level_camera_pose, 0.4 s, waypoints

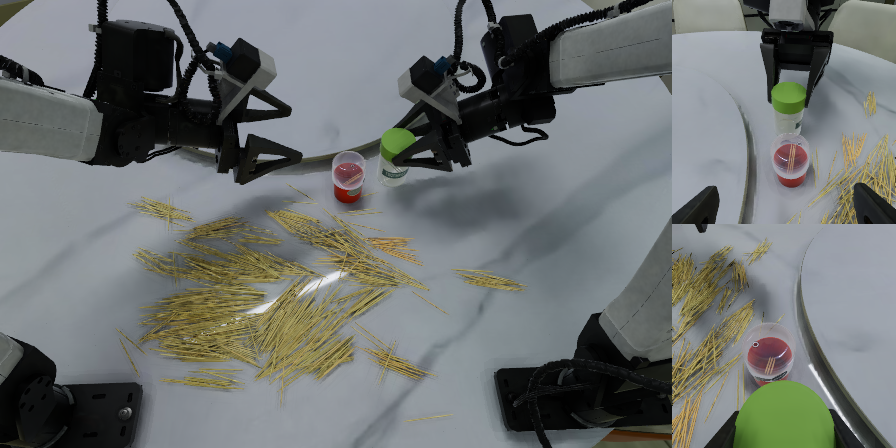R 103 468 423, -86 51 -1, 0 2 100, 48. L -52 419 397, 93 32 19, 21 -1 -98, 80. Camera 561, 2 85 53, 100 -3 0
R526617356414551499500502600048 L487605349593532519521499402080

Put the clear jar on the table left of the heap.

R526597352414551499500502600038 L487605349593532519521498402080
